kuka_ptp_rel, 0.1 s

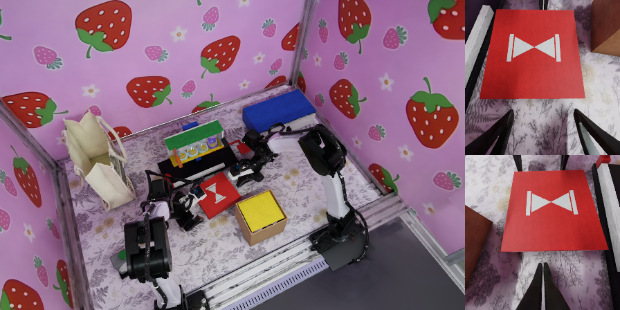R joints 19 117 71 -35 -43 -76, 328 -75 23, -11 68 -73, 99 14 -1, 3. L joints -15 101 51 -23 35 61, 298 128 26, 8 -61 -79, -99 -15 1, 89. Camera -185 196 1096, 50 -24 -83, -43 -90 -1

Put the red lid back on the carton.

R: GRIP(0.0)
L: GRIP(89.8)
